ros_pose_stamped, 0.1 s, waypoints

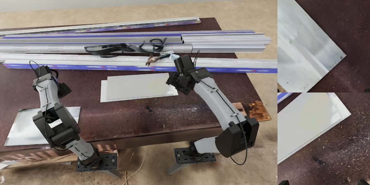R 319 -185 292, 48 3 -88, -48 -83 -29, 76. L 327 464 229, 24 29 -92, 70 -71 -4, 92. Camera -142 37 970, 53 -3 -84, -7 -100 -1
right_pose: {position: {x: 0.3185, y: -0.1848, z: 0.2916}, orientation: {x: -0.927, y: 0.282, z: -0.231, w: 0.085}}
right_gripper: {position: 0.0759}
left_pose: {position: {x: 0.3265, y: 0.4638, z: 0.2294}, orientation: {x: -0.909, y: -0.369, z: -0.171, w: 0.091}}
left_gripper: {position: 0.0922}

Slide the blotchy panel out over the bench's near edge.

right_pose: {position: {x: 0.3081, y: -0.2201, z: 0.3151}, orientation: {x: -0.955, y: 0.169, z: -0.239, w: 0.055}}
right_gripper: {position: 0.0762}
left_pose: {position: {x: 0.3313, y: 0.5052, z: 0.1917}, orientation: {x: -0.864, y: -0.467, z: -0.142, w: 0.125}}
